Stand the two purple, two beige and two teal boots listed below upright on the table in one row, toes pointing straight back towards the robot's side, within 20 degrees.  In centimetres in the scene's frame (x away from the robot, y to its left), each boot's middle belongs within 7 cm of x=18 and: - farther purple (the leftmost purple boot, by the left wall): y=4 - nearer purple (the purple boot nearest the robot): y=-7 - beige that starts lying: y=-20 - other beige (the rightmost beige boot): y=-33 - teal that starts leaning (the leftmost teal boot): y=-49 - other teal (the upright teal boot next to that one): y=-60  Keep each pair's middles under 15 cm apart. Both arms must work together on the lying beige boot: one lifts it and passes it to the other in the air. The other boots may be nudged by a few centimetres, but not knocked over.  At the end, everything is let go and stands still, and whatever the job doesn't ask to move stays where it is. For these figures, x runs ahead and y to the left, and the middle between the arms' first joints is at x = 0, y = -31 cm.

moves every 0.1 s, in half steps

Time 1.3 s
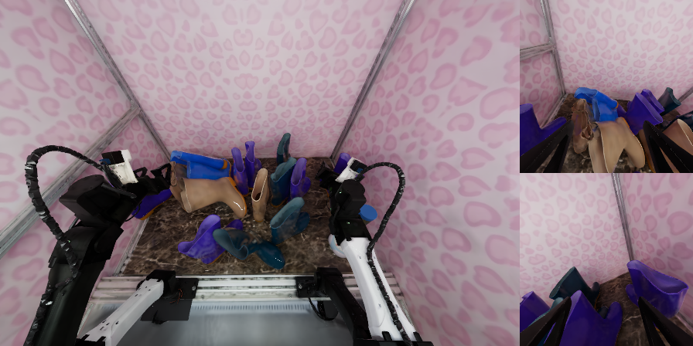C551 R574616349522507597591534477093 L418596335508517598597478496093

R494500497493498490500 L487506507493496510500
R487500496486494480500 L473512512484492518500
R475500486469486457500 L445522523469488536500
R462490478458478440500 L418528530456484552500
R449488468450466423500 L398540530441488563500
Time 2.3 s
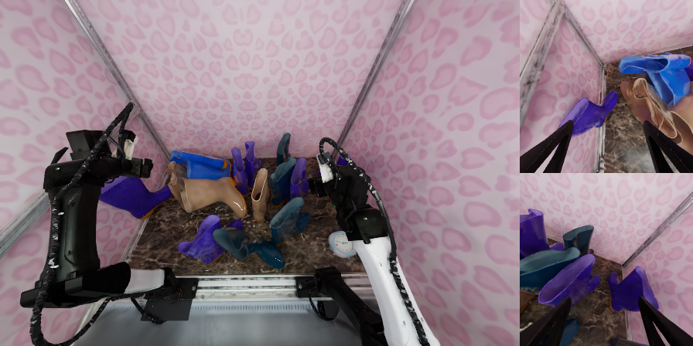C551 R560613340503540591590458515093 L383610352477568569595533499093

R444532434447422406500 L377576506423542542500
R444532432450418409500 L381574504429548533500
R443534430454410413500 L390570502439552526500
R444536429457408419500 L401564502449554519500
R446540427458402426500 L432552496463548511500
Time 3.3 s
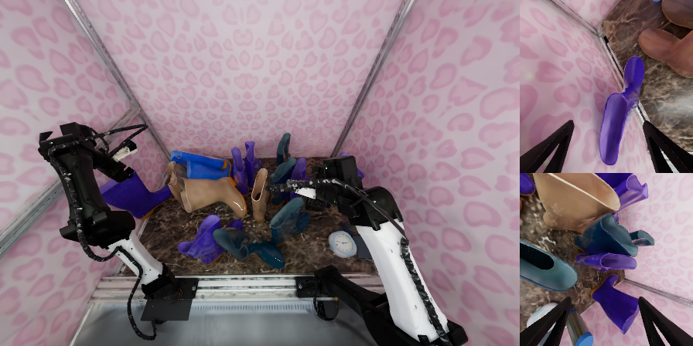C551 R546617329484572567518435574093 L355625357477587542579543456093

R497492500 L497496500
R497494497 L497496500
R497494497 L497496500
R497494497 L497496500
R497494497 L497496500
R497494497 L497496500
R497494497 L497496500
R497496497 L497496500
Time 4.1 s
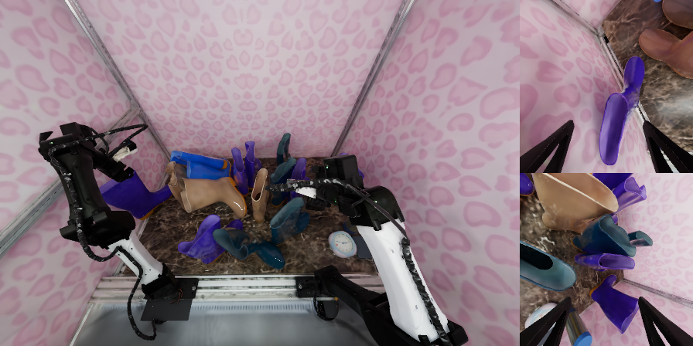C551 R546616329484571568518434573093 L355625357476587543579543457093

L497496500
L499496499
R497502500
hold
hold
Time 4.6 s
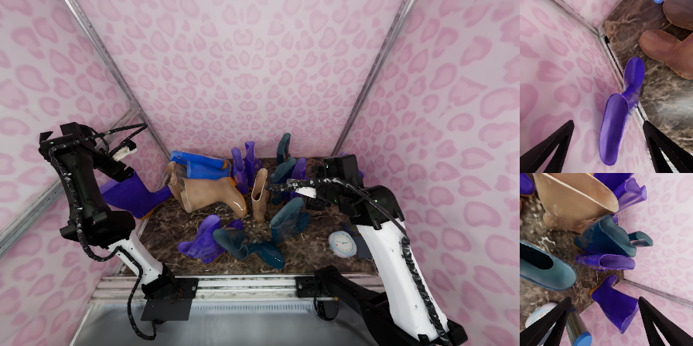C551 R546616329484572568517435574093 L355625358476587543580543457093

hold
hold
hold
R493504493497490494500 L504502499501500501485
R489506486494482486500 L510506499500500500485
R478514471488460476500 L511520500496510499491
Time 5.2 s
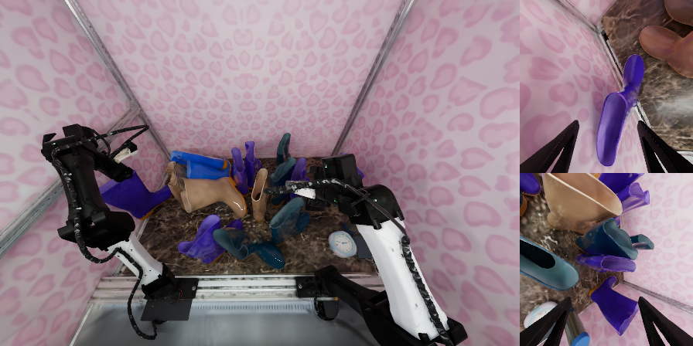C551 R545616328482573566511435575093 L355627357476588541580542458079

R471520462482444464500 L507526504492520500500
R462534453475428460500 L503554506479522496500
R452544446468416459500 L501576507468522490500
R452550446466418463500 L500596508463516485500
R454550447466422469500 L503610503461512483500
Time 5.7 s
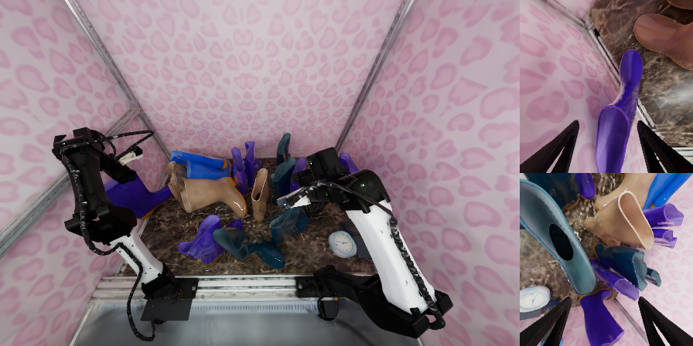C551 R535620322474586544463449578093 L354637359480593532578535448078

R467542454473438479500 L510592490466510486500
R478532463479452484500 L513568487475508488500
R492520472487470490500 L511546489482508490460
R496510479492482494500 L510534493486506491460
R502508484494490497500 L509526494489506494460
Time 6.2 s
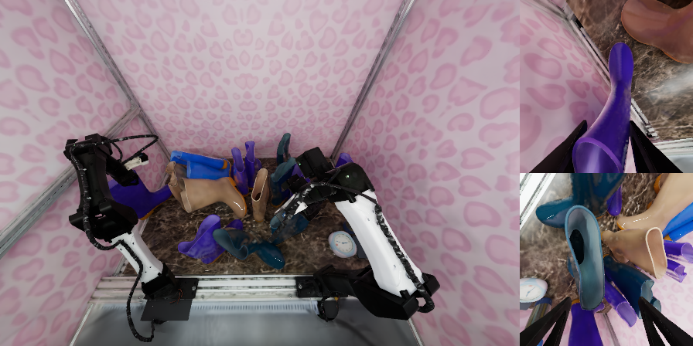C551 R531624318472591530441459570093 L354644358485596524578526443056

R502506487494496497500 L506526500490504496460
R503506489494498497500 L504526499490504496460
R504506490494498497500 L503526500490504496460
R504508493 L503526500490504496490
R504508493 L503526500490504496490
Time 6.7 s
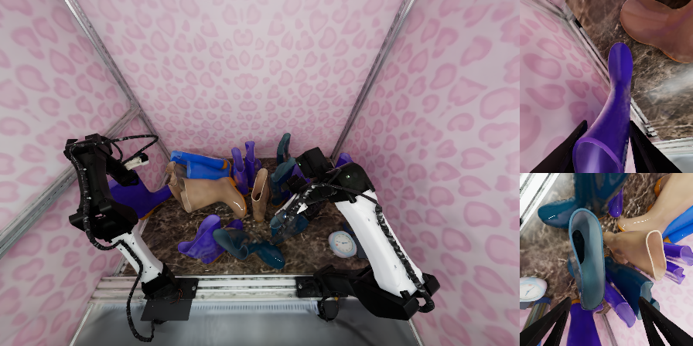C551 R531624318472591529440459569093 L355644357485596523578526443056

R504508493 L509504494494502500490
R504508493 L513482490499502504490
R504508493493500499500 L517464486504500507490
R504508493494500497500 L521446479508498511490
R503508494 L514448483508498511460
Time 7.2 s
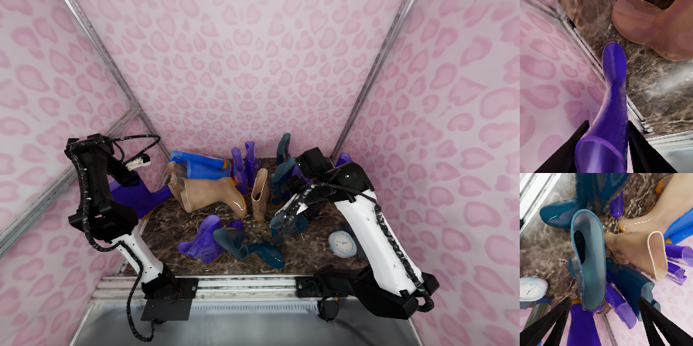C551 R531625317472592528440460569093 L359643355487597520577523441048

R503506494 L501450493513496513460
R504506496 L486456506515496516460
R504506496 L487458504515498513460
R504504496 L491458503514498511460
R504504496 L491456503515500510460
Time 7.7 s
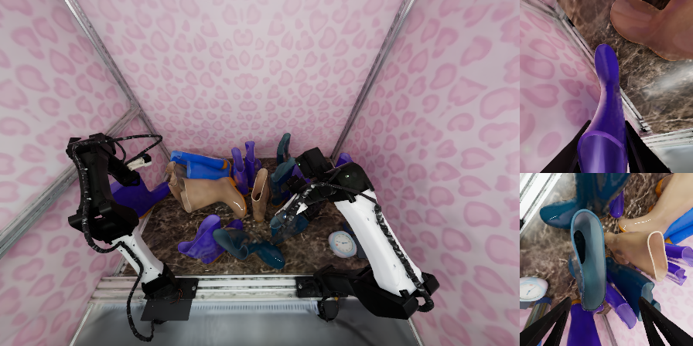C551 R531625317472592528440460569093 L359643355485597520577524441044

R504504496 L491456503515500510490
R504506496 L491456503515500510490
R504506496 L491456503515500510490
R503506497 L491456503515500510490
R503504497 L493458501514500509490
R503504497 L493460501513500510490
R503504497 L494470500510500507490
R503504497 L493480501506500506490
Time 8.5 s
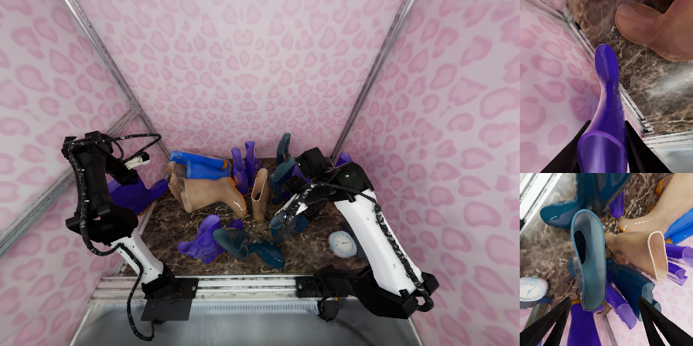C551 R531625317472592528440461569093 L359639355483596524577528442044

R503504497 L494484503504500504490
R503504497 L494486503504500504490
R503504497 L494486503504500504490
R503504497 L496488501
R503504497 L496488501
R503504497 L496488501
R503504497 L496488501
R501504499 L496488501
L496488501
L496488501
L496488501
R501520493493500499500 L504480484
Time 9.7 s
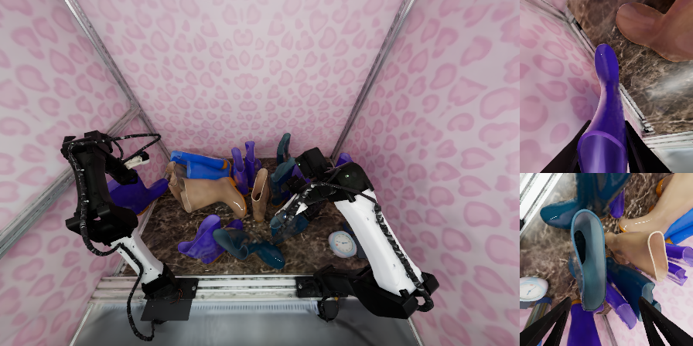C551 R531625317472592528439461569093 L359639355482595524577529443044

R502538487484500496500 L516472468501500501490
R499570484470500493500 L533472431499502496490
R497588483462500490500 L546478404493504490490
R494592486459500490500 L561492371490510487490
R492584489460500491500 L568498355489514486490
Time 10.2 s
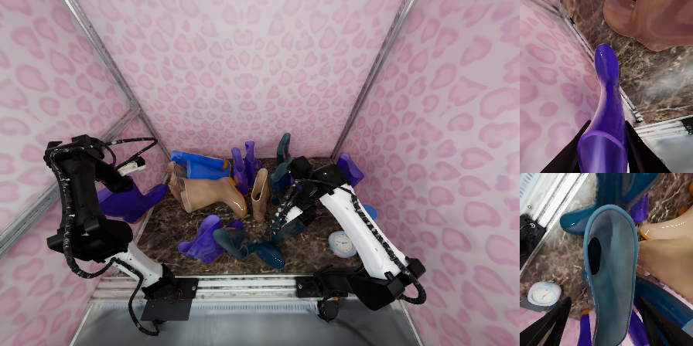C551 R531640314480598508436481575093 L365633338483596523577527442044

R492560491472500494500 L571514372489514483490
R493544493477500497500 L568520400493510482490
R496526496486500500460 L544544454489506477490
R496516496492502500460 L524564490485504473490
R497508497496502501460 L506566514485504473490
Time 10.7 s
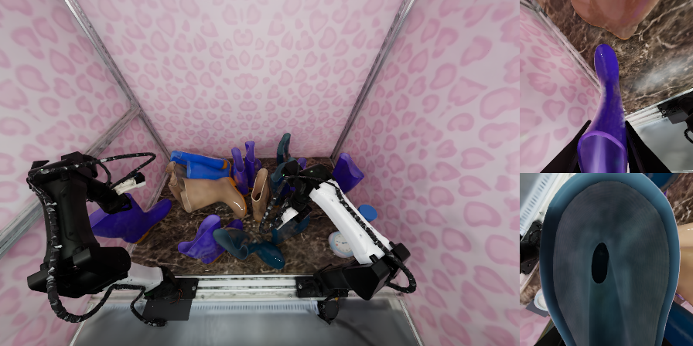C551 R530647314483598497436491576053 L374635321490598519577519439044

R499506496496502501460 L498566521483504474490
R501504496496502501460 L501552518487504479490
R500504494496502501460 L507538513492504483490
R500504494496502501460 L511528506493502484490
R500504494 L514526503493502484490
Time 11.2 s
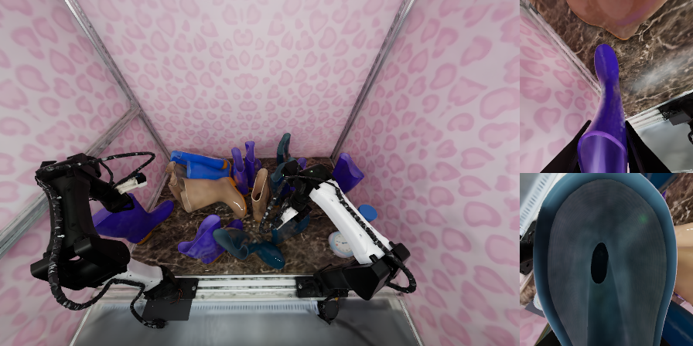C551 R530647314483598497436491576052 L372639323494598517577515438044

R500492492500504503490 L514526500492502486490
R502478487506508506490 L514528500492502486490
R504458484515518510490 L514528500492502486490
R507436482522528514490 L514528500490502484490
R507430487524530516490 L516526499490502484490
R504436493522526514490 L516526499492502486490
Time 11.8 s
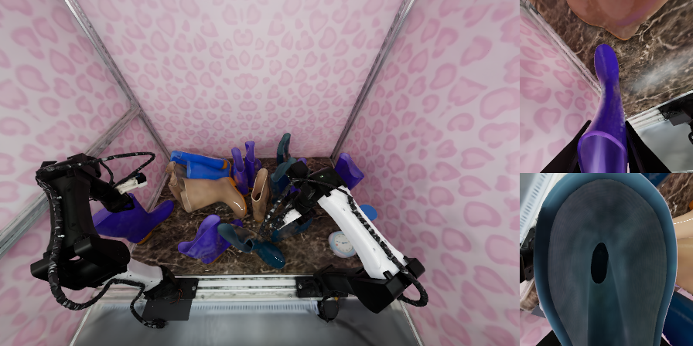C551 R531642311479598505445484582052 L372639323494598517577515438044

R500454503517518511490 L516526499492502486490
R497464508514512509490 L516526499490502484490
R496468510514508509490 L516526499490502484490
R496468510515506507490 L516526499492502486490
R496468510515504507490 L516526499492502486490
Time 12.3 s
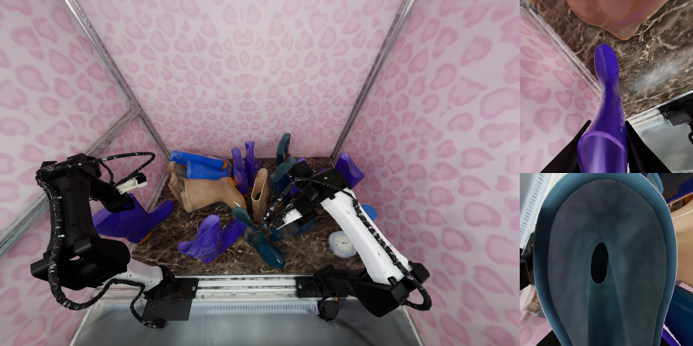C551 R532641311479597506450483585052 L372639323494598517577515438044

R496468510515502507490 L516526499490502484490
R496468510515502507490 L516524499492502486490
R496468510515502507490 L516524499492502486490
R496468510515502507490 L516524499492502486490
R496468510515502507490 L516524499492502486490
R496468510515502507490 L516524499492502486490
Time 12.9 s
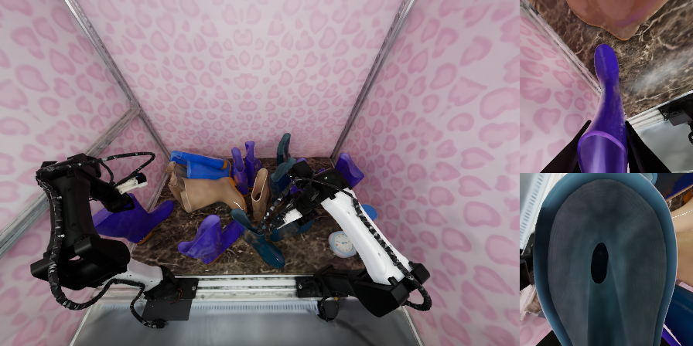C551 R532640311478597507450482585052 L372640323494598517577515438044

R496470507514502506490 L514524497492502486490
R497478506510500504490 L511522497490502487490
R499490504506500503490 L510514496493502490490
R499498504 L509508494494500494490
L507504493
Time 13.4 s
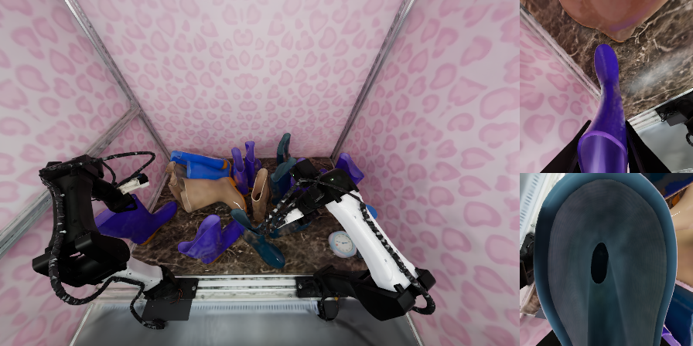C551 R532637311476596512451478584052 L373642324499599514577510437044

R499500504 L507504493
R501496507501512501490 L507504493496500496540
R507492510500524503490 L507502493496500496540
R513486516497548506490 L507502493496500496540
R521482521496568507490 L507502493496500496514
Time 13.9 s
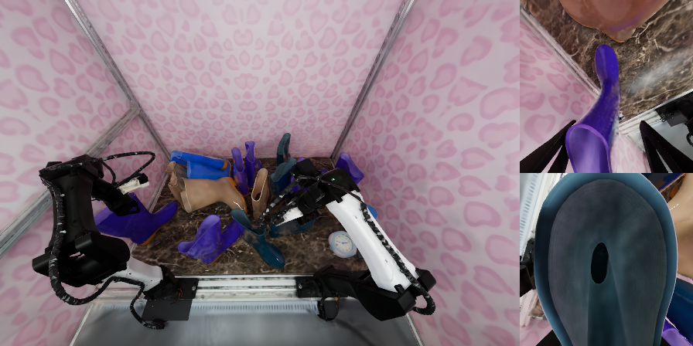C551 R532636311476596513462479590052 L373642324498599515577511437087

R529482524496584510490 L507482490504500499509
R534484526494594511490 L507460490513500504500
R538486524493600513490 L506412489531498512500
R541484524494602514490 L507374487545498517500
R548486523496604513490 L552380485542492512500
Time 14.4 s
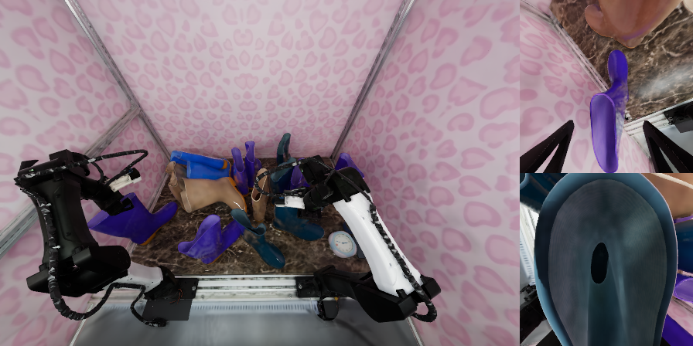C551 R539634314480596520517483597052 L372628324489594532576529442093

R552486522497604511490 L602408487534486503500
R562488518500604511490 L639460487517486489500
R569488516501606510490 L646494489506484480500
R576490512506606509490 L632522477496482476500
R579494509506604506490 L623536474490482476500
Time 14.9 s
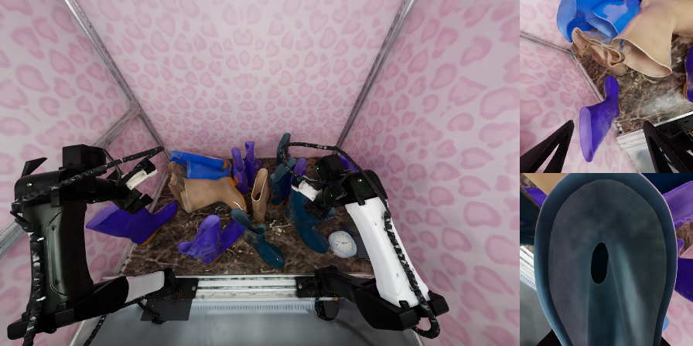C551 R551631315491595529573487567052 L401617322494587549576536446093

R575506511501602504490 L618536469487486479500
R573520512496600504490 L615532466489488480500
R556548518486584503490 L611530459486490480500
R545568520477570500490 L607530454486492480500
R527574527476546498490 L601528449485492481500
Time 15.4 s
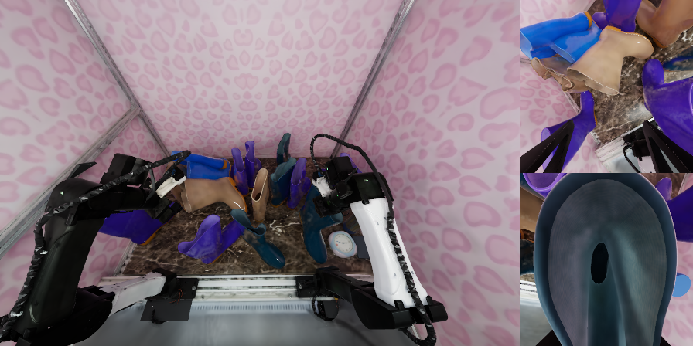C551 R561636315503597524597491523052 L428620316511588546576523439093

R518572533479530498490 L600528444485492484500
R512556533487518498490 L594526442483492489500
R511544528492512497490 L591528439483490491500
R508530520494508497490 L577530441484488496500
R507524513496506496490 L568534447486488503500
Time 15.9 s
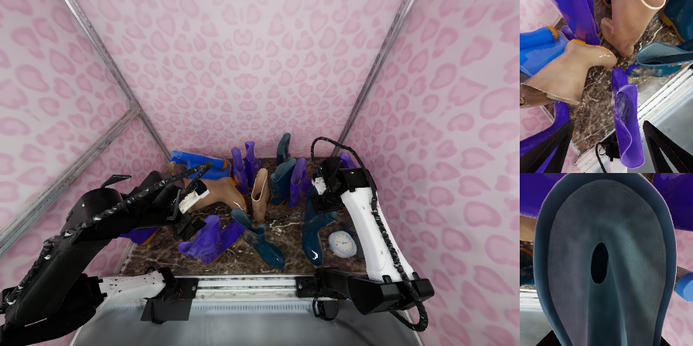C551 R562643319505598517599493514052 L451622303525589539573510432093

R508520506496504496490 L546532464490486507500
R508520503494504497490 L530530476493486510500
R510518502494504497490 L507524490496484510500
R508518503494502497490 L494520500497486511500
R508518503494502497490 L490520504498490513500
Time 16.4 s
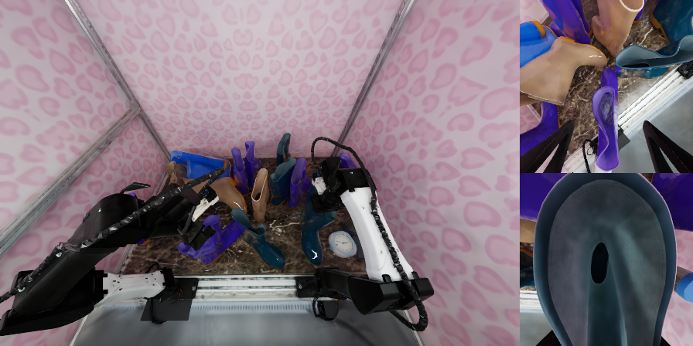C551 R562643319505598517599493514052 L458623298525589537575506434093

R508518503494502497490 L490520504498492513500
R508518503494502497490 L490520504498494513500
R508518503494502497490 L491520503497496514500
R507516501494502497490 L491520503497496514500
R504510501 L491520503498496513500
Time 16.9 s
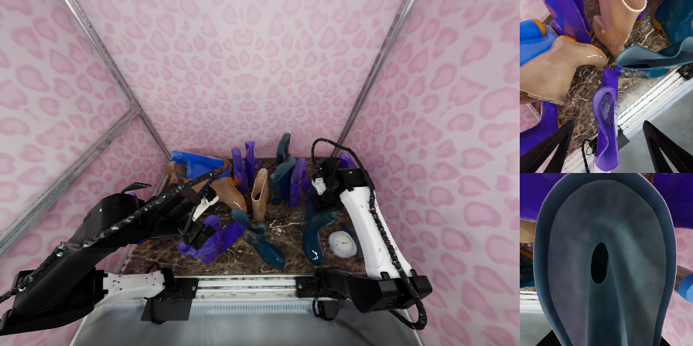C551 R563645319505599515599493513052 L458623298525590537576506435093

R504504501 L491520503498496513500
L490518501498496513500
L490518501498496513500
L490518501498496513500
L490518501498498513500
L490518501498498513500
L491516503498498513500
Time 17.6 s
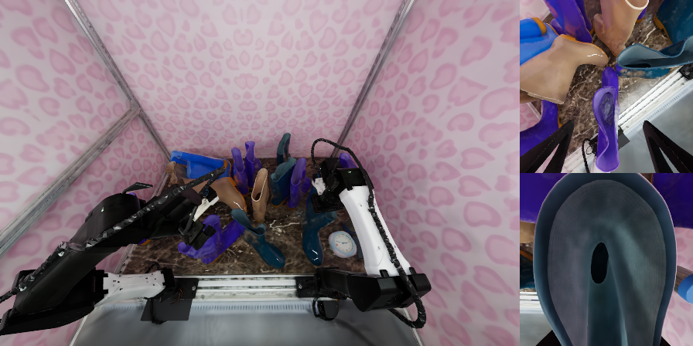C551 R563645319506599515599492512052 L457624298524590537576506435093

L493514501500498511500
L493514501500498511500
L493514501498498510500
L493514501498498510500
L493514501498498510500
L493514501498498510500
L493514501498498510500
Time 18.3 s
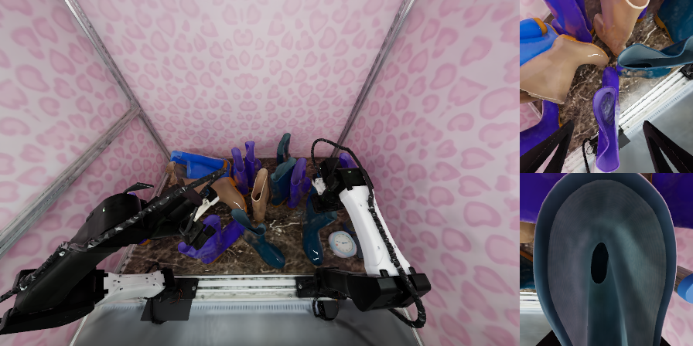C551 R563645319506599515599492512052 L457624298523590537576507435093

L493514501498498510500
L493512501498498510500
L494508500499498507500
L496504499
hold
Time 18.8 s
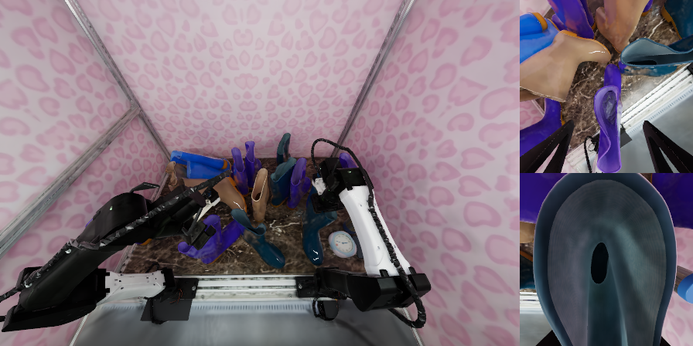C551 R563645319506599515599492512052 L457626298519591537576510436093

hold
hold
hold
L496518501494502506500
L496534504489504511500
L496566507480502522500
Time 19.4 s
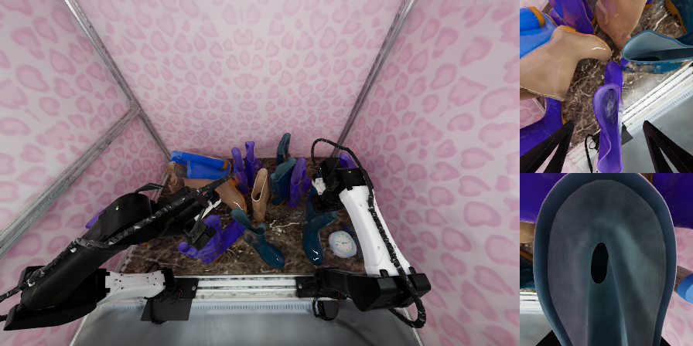C551 R563645320506599515599492512052 L456629298515593534576512436093

L499588507473502529500
L500590506471500531500
L501580504473500527500
L503556503481500515500
L501542501487500510500
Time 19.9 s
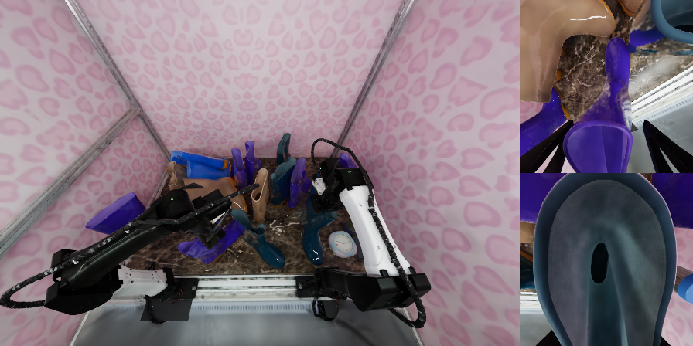C551 R563645320506599515599492512052 L455645299494598520574517434093

L501524501493500501460
L503512503496500499460
L503506503497500497460
L503504503497500497460
L503504503497500497460
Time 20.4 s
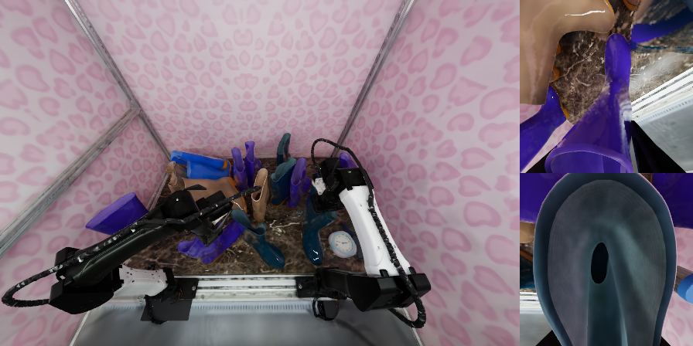C551 R563645320506599515599492512052 L455647299493598519573518434060

L503504503497500497460
L503504503
L503504503
L493490504497502491490
L484476504500502486490
L465452510507506479490
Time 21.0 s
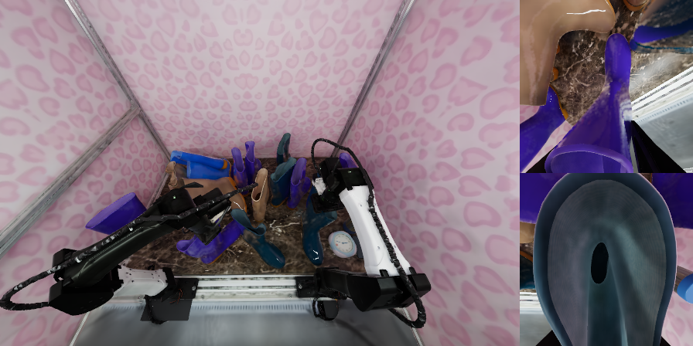C551 R563645320506599515599492512052 L454646300495599517574514434060

L449428511514512472490
L446420511521514473490
L455424508524518476490
L479444504517516483490
L497460506513514487490
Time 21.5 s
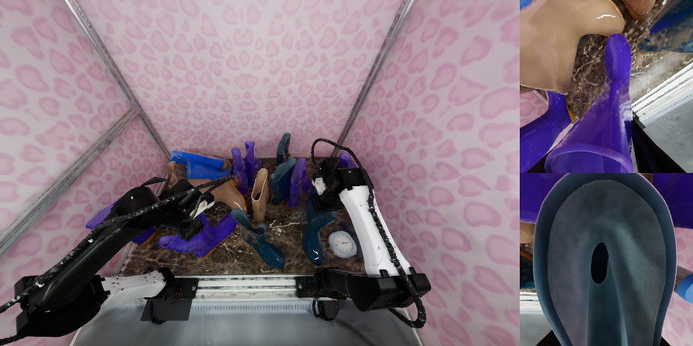C551 R563645320506599515599492512052 L443639302504597522573512432060

L508466506511510489490
L514468506511506486490
L513468507511504486490
L513466507513502487490
L511466509513502487490
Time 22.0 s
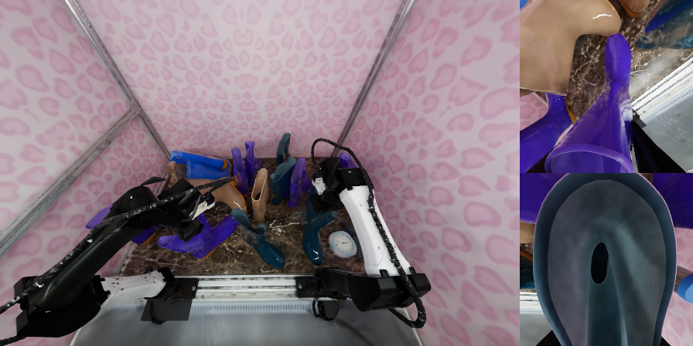C551 R563645320506599515599492512052 L443639301505598521571511430060

L511466509513502487490
L511466509513502487490
L511466509513502487490
L511466509513502487490
L510470507513500487490
L508476506510500490490
L508478506510500490490
L508478506510500490490
L508478506510500490490
L508478506510500490490
L508478506510500490490
L508478506510500490490
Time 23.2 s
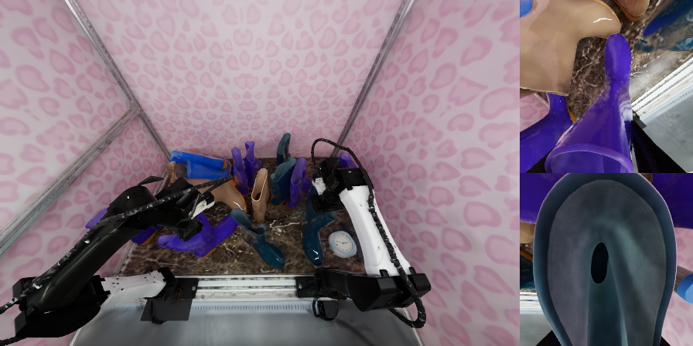C551 R563645320506599515599492512052 L444637302507597523571511430060

L508478506510500490490
L508482506509500492490
L507488507506500494490
L506496506
L506500506
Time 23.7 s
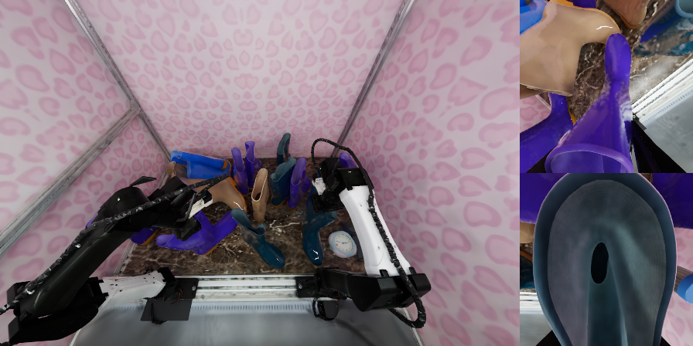C551 R563645320506599515599492512052 L444635302510596526571511431060

L506500506
L506500506
R500500500500500500540 L491504511500502500490
R500500500500500500540 L476506515500504503490
R499500499500500500535 L445510523501508507490
R499508496 L418514527501512513490
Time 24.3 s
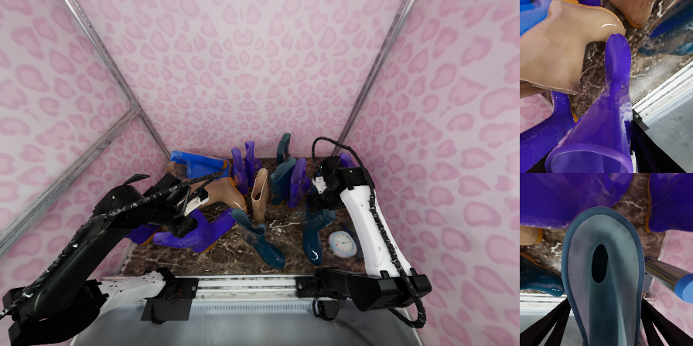C551 R563644320506598517599492512092 L439634305509596527572512432060

R501490493501500499500 L397518520501516516490
R503470492504500499500 L390520513500520520490
R504424490525500500500 L392520502498520518490
R507390485541502502500 L400518495497522517490
R482376476551492506500 L407518482496522516490
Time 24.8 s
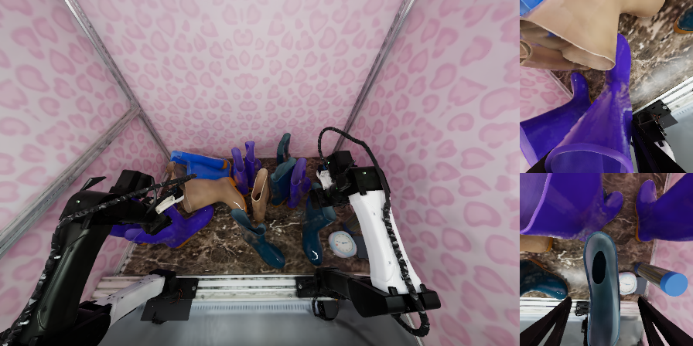C551 R564630320505594533599491510092 L414635307498595531571523434060

R456376473549482510500 L411518475496522516490
R407426476528462514500 L417516467496522516490
R370474482507448516500 L421514462496522516490
R350520481486442511500 L428512458496524516490
R345534479477442508500 L434510455494526517490
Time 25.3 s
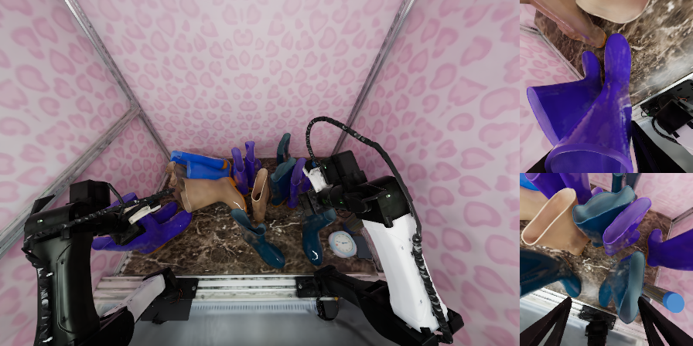C551 R543617315485587548592494540092 L394634299486594532567533434060

R345538470477444503500 L440516456490530515490
R346538463479446498500 L445520458487534513490
R348540453483448491500 L452538468482536501490
R351540450487450487500 L458554477477538491490
R363542449492458483500 L468564493479534479490
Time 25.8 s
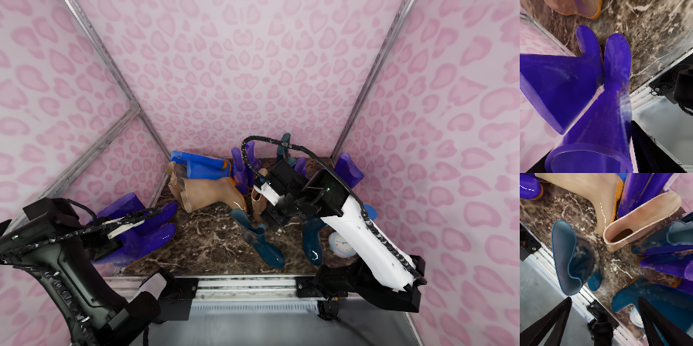C551 R512623306473592528566497575092 L381636289481595525559532425060

R379540453499464482500 L475566503482530470490
R411532467502476484500 L484558510489524472490
R437526478504484487500 L491548511495518474490
R468516493504496493500 L503532509500514480490
R486510500 L507524507502508482490
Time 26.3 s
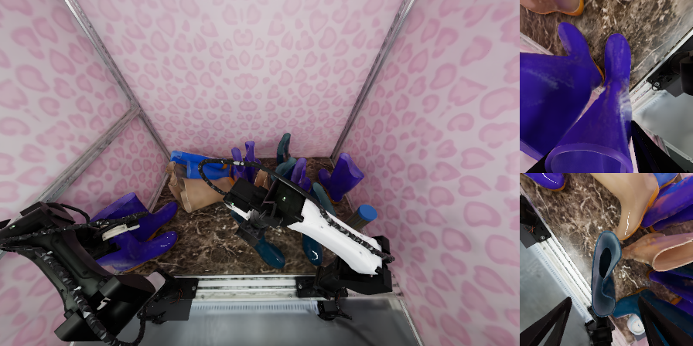C551 R497627299476594524552492585092 L376643290491598519554521418060

R491508503 L514522506500506483490
R491510503 L516520504500504483490
R493512501 L518520504500504483490
R493514501 L518520504500504483490
R493514501 L517520503500504483490
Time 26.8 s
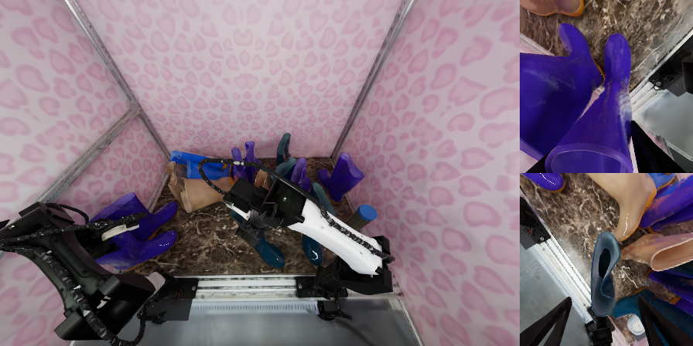C551 R497626300476594525553491584092 L375643290491598520553521418060

R492514500 L517520503499502482490
R493514501 L517520503499502482490
R493514501 L517520503499502482490
R492514500 L518520502500502483490
R492514500 L518520502500502483490
R492514500 L518520502500502483490
R492514500 L518520502499502484490
R492514500 L518520502499502484490
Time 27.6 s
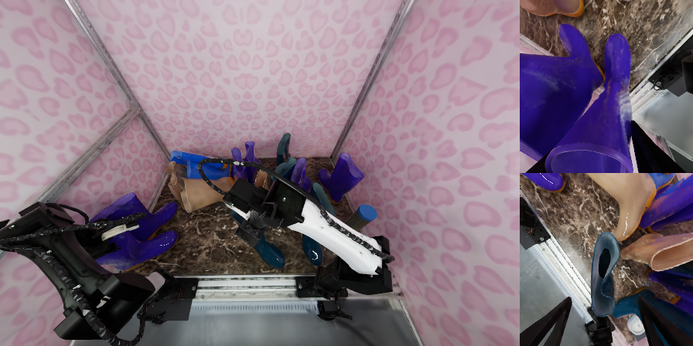C551 R496627299476594525553491584092 L375643290492598520552521417060

R494514500 L518520502499502484490
R496512501 L518520502499502484490
R500510500 L518520502499502484490
R500508500 L518516502499502484490
R500508500 L516514502500502486490
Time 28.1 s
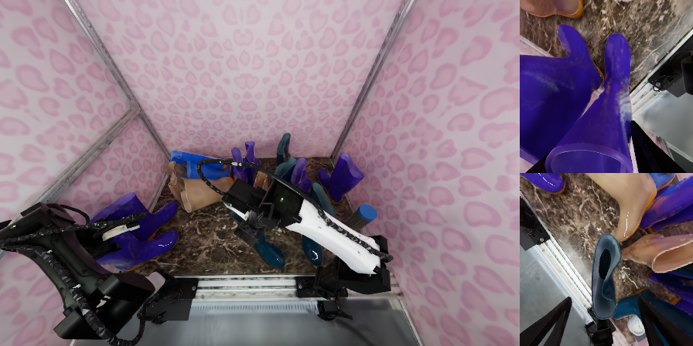C551 R496627300476594525553491584092 L376644290493598519553520417060

R500508500 L516514502500502486490
R501508499 L516514502500502486490
R501508499 L516514502499502487490
R501508499 L514514500499502487490
R501508499 L514514500499500487490
R497524500496504493500 L514514500499502487534
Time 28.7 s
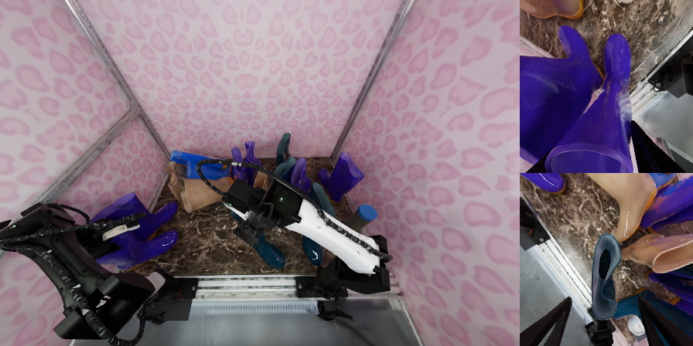C551 R496627300476594525554491584092 L376644290493598520552521417062

R493540501492510489500 L514512500499502487534
R490570507490510484500 L514512500499502487530
R491590511490508484500 L518514496496500484500
R496590513493506487500 L517492492500500494500
R494576517496504493500 L517472489504500504500
